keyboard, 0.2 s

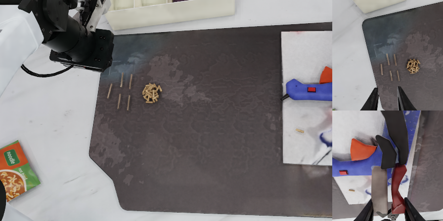R 227 627 291, 2 100 -5, 98 -2 -17, 45. L -236 595 378, 7 97 24, 96 0 -27, 27. Camera 719, -17 90 40, 98 18 0

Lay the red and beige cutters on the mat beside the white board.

R> d27 f1 s3 x45
